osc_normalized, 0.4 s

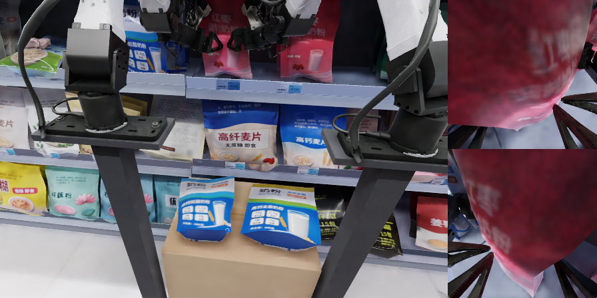R 520 46 114, 71 61 -35, 65 -76 -1, 92. L 519 151 109, 73 -59 -34, -63 -78 2, 92. Camera -362 3 282, 83 9 -56, 12 -99 1

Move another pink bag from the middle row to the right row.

[-0.039, 0.118, 0.034, 0.027, -0.020, 0.054, -0.87, -0.027, -0.118, 0.013, -0.015, -0.003, -0.075, -0.87]
